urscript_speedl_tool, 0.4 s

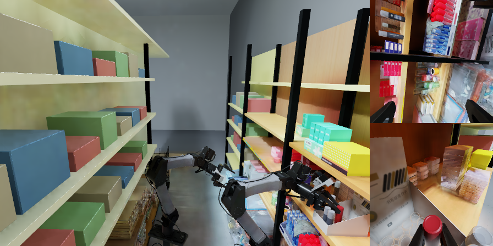R 589 489 681, 56 17 -81, -82 -3 -57, 21. L 253 559 1047, 86 43 -28, -48 87 -14, 92. Camera 574, 0 21 98, 100 0 0

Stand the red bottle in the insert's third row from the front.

speedl(in_tool([0.003, -0.008, 0.009, -0.01, 0.01, 0.00]), a=5) # right
rq_move(255) # right
speedl(in_tool([0.000, 0.000, 0.000, 0.00, 0.00, 0.00]), a=5) # left
rq_move(1) # left
